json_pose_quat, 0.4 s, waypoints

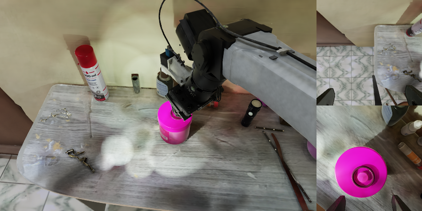R 316 -144 151, 22 20 -96, 66 -75 -1, 61. L 274 355 317, 49 1 -87, 0 -100 -1, 92. Camera 3 -113 595, 57 7 -82, 7 -100 -4
{"right": {"position": [0.316, -0.144, 0.151], "rotation": [0.056, -0.926, -0.347, -0.139], "gripper": 0.061}, "left": {"position": [0.274, 0.355, 0.317], "rotation": [0.007, -0.968, 0.002, -0.251], "gripper": 0.092}}

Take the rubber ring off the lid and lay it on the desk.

{"right": {"position": [0.320, -0.138, 0.156], "rotation": [0.063, -0.922, -0.353, -0.149], "gripper": 0.060}}
